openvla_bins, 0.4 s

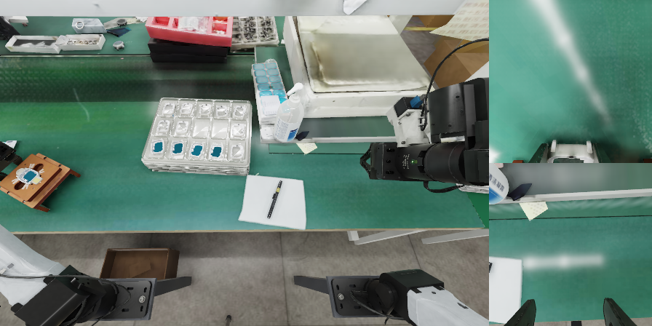R 289 -3 433, 1 -2 100, 100 2 -1, 58. L -665 34 601, 11 51 85, 45 -79 42, 36. Camera 565, 0 -47 -88

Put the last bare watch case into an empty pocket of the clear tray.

128 128 128 128 128 128 161 112 71 110 151 87 163 87
